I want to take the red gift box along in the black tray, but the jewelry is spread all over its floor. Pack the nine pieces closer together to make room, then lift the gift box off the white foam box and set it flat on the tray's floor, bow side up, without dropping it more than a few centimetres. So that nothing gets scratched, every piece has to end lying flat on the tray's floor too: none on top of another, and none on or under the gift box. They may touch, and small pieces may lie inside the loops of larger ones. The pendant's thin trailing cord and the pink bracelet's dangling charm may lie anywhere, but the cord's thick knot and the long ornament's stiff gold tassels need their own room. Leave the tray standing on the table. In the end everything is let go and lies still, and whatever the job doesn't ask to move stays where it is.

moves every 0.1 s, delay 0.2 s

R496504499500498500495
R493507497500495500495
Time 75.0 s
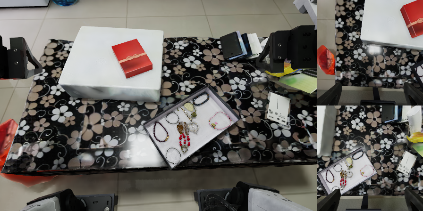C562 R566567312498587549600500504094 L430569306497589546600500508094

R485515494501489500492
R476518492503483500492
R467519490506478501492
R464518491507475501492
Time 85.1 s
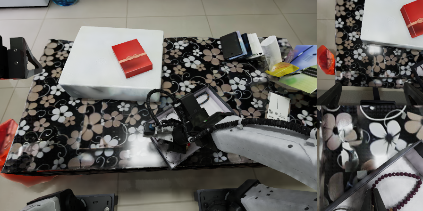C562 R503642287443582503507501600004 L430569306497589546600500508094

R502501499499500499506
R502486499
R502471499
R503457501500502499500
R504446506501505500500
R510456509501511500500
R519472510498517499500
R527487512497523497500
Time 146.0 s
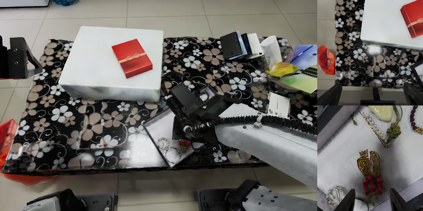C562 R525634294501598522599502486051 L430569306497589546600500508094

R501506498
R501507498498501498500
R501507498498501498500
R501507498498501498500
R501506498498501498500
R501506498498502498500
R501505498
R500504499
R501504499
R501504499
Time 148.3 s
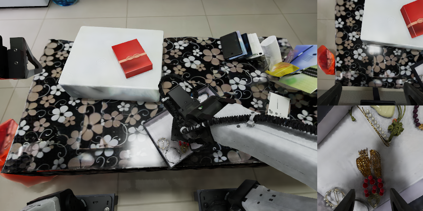C562 R525636293503598520599500486051 L430569306497589546600500508094

R498513500
R497511503
R498508502
R498507502
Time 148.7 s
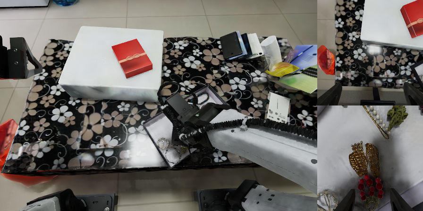C562 R525641291505598519599498485051 L430569306497589546600500508094

R499508502
R499507501
R500505501
R499503501
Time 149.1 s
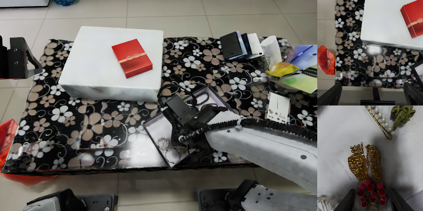C562 R525643291504598520599499485051 L430569306497589546600500508094

R499501502500500500500
R498500503501499501500
R498500503
R498500503
R498500503
R498500503
R498500503
R498500502
R498500502
hold
R501500498
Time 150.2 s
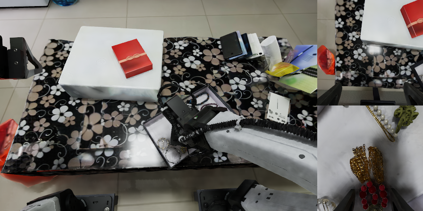C562 R524643292503598521599501485051 L430569306497589546600500508094

R502501497
R502501497
R503501497
R503501496
R503501496
R503501496
R503501496
R503501496
R503501496
R503501496
R503501496
R503501496
R502501497
R502500497
R502501497
R502501497
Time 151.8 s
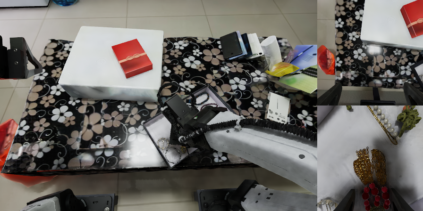C562 R524643293502597523599502485051 L430569306497589546600500508094

R502501497498500499495
R502500497498500499495
R502500497498500499492
R501500497498500499492
R501500497498500499492
R501500497498500499492
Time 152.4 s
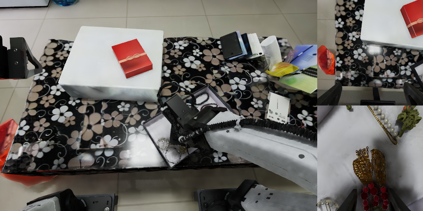C562 R524643293502597522599501486043 L430569306497589546600500508094

R502500498498500500492
R502500498498500500492
R501500497499500500495
R501500497499500500495
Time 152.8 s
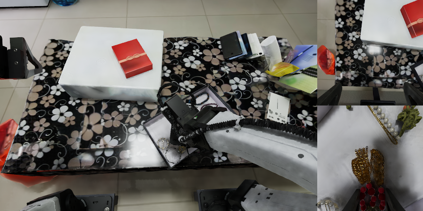C562 R524643293502597522599501486036 L430569306497589546600500508094

R501484497499501500506
R501469497
R499456498499498500500
R494447503501495501500
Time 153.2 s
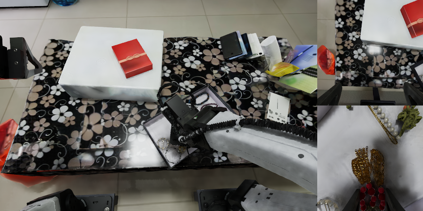C562 R524643292503598521599500486036 L430569306497589546600500508094

R489458505501489502500
R488472502499483500500
R485484501498477500500
R480488503499473501500
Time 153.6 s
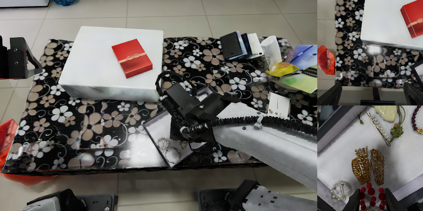C562 R523631294502597522600500491036 L430569306497589546600500508094

R476490505499472503500
R474492506499473503500
R476498507500478504500
R478502507501483505500
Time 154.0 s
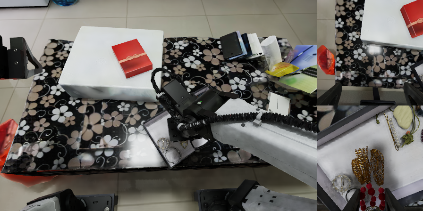C562 R521630293500598520599497514036 L430569306497589546600500508094

R480504507502488505500
R482502507502492506500
R485504505502495506500
R487505503501497506500
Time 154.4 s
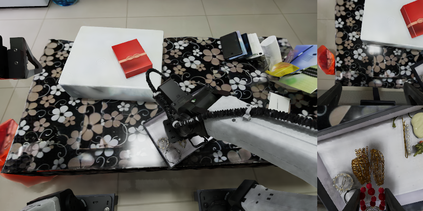C562 R518632294498598518595496529036 L430569306497589546600500508094

R489508502501498505500
R489508502500498505500
R489509502501498505500
R489506503501499505500
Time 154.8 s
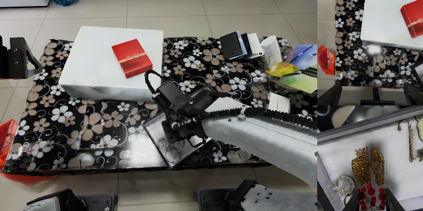C562 R517634294497598519595497532036 L430569306497589546600500508094

R490503502501499505500
R489501503501499505500
R490500502501499505500
R490500502501499505500
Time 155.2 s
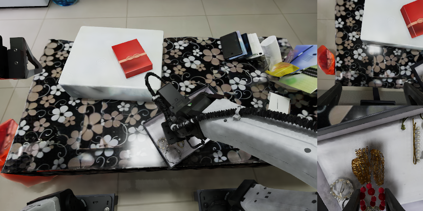C562 R517636294497598519595497532036 L430569306497589546600500508094

R491500501500499504500
R491499501500499504500
R491499501500499504500
R491499501500499504500
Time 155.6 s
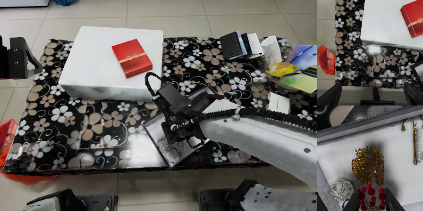C562 R517636294496598519595497532036 L430569306497589546600500508094

R490499501500499504500
R490499501500499504500
R491498502501499504500
R492498502501499504500
R492498502501499504500
R492498502501499504500
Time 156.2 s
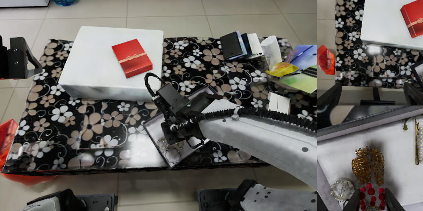C562 R516637294496598518595498533036 L430569306497589546600500508094

R492498502501500504500
R493498502501500504500
R493498502501500504500
R493498502501500504500
R493498501501500503500
R493498501501500503500
R493498501501500503500
R494498502501500503500
R494498502501500503500
R494498502501500503500
R494498502501500503500
R491499506501495505500
R489500510501491506500
R483500515502492507500
R479500517502495506500
R479498517503498505500
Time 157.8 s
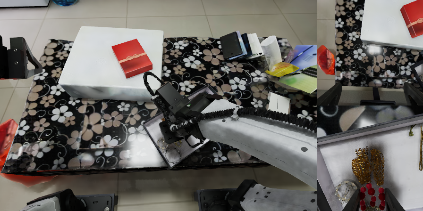C562 R514637295492598519593500537036 L430569306497589546600500508094

R484498513503499505500
R489499510503500504500
R493502506502500503500
R496505503
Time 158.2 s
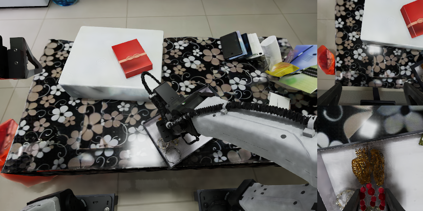C562 R512639297491598518592501539036 L430569306497589546600500508094

R497505501
R497507501
R497507501
R497506501
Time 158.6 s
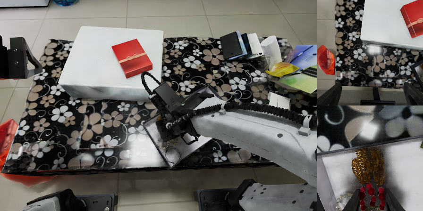C562 R511640298490598520592502539036 L430569306497589546600500508094

R497504501
R500503501499499499500
R503504500499498498500
R503503500499498498500
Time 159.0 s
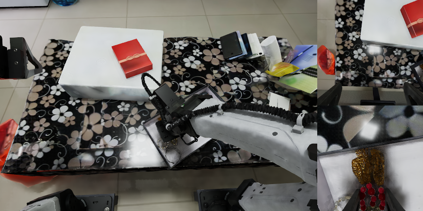C562 R511641298490598520592502539036 L430569306497589546600500508094

hold
hold
hold
R501500500500499499514
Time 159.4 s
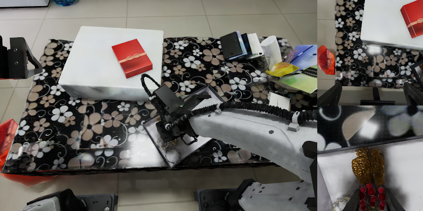C562 R512642297490598519591501541036 L430569306497589546600500508094

R501500500500500499507
hold
hold
hold
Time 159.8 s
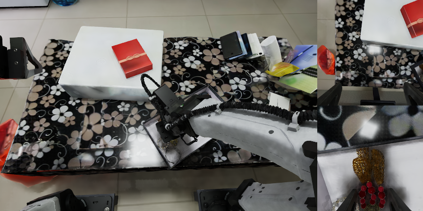C562 R512642297490598519591501542045 L430569306497589546600500508094

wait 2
R501486500
R501471500
R504459504501502501500
R505450509504504502500
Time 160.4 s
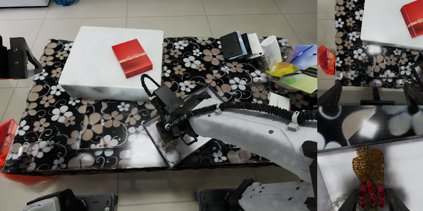C562 R512642297491598518591501542043 L430569306497589546600500508094

R514459513507509503495
R524472516507514503495
R533484520509520502492
R537490524511523502492
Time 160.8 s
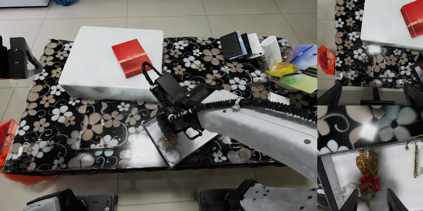C562 R513632300489597521592502538040 L430569306497589546600500508094

R538494524513524502492
R536493529515525502492
R522490526514518503492
R519488527515517503500
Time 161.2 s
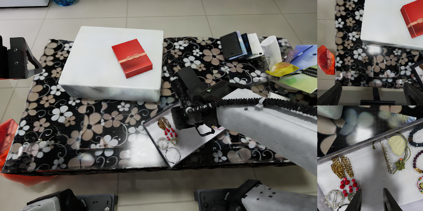C562 R525631305495596527598500518029 L430569306497589546600500508094

R518489526515516502500
R517489522514514502500
R514495519512512502500
R510499516511509502500
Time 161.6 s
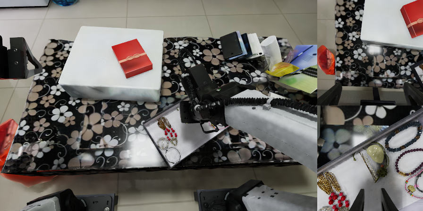C562 R531631311500594535600499503024 L430569306497589546600500508094

R508501515510508502500
R506500514509507501500
R504500513508506501500
R504502511507505501500
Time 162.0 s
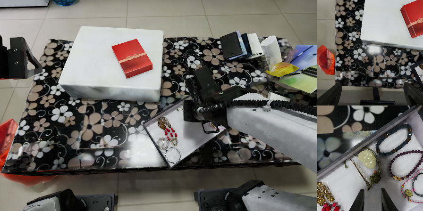C562 R534633313502592539600499496024 L430569306497589546600500508094

R504506508506504501500
R504508507505504500500
R503507508505504500500
R502503509505503500500
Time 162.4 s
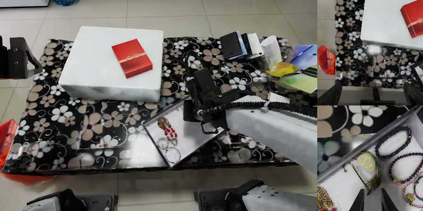C562 R534635314502591541600500495024 L430569306497589546600500508094

R502500508505503501500
R502498508505503501500
R503498507504503500500
R503498506504503500500
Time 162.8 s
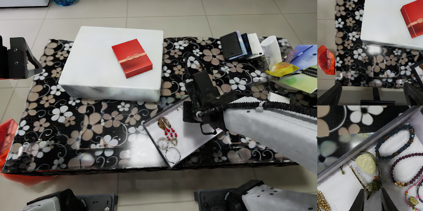C562 R534636314502591542600500495024 L430569306497589546600500508094

R503498506504503500500
R503498506504503500500
R503498506504503500500
R503498506504503500500
R503498506504503500500
R503499505503503500500
R502499504502502500500
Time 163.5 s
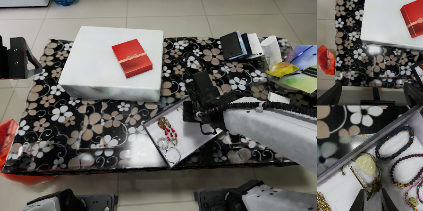C562 R534636315502590543600500494024 L430569306497589546600500508094

R502499502
hold
hold
hold
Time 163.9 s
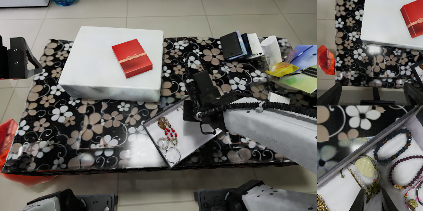C562 R535636315503590544600500493024 L430569306497589546600500508094

R504504501
R506508502
R506509502
R502509502
R499508502
R497509502
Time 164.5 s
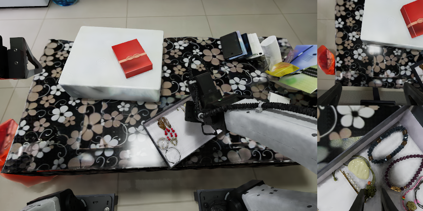C562 R537638315504590544599500490024 L430569306497589546600500508094

R498507501
R497506502
R497505502
R498504502
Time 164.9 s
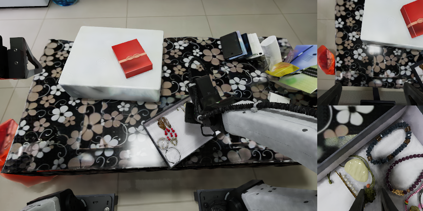C562 R537641315505590544599500490024 L430569306497589546600500508094

R498503500
R497501501500498500500
R497500501500499500500
R497500500
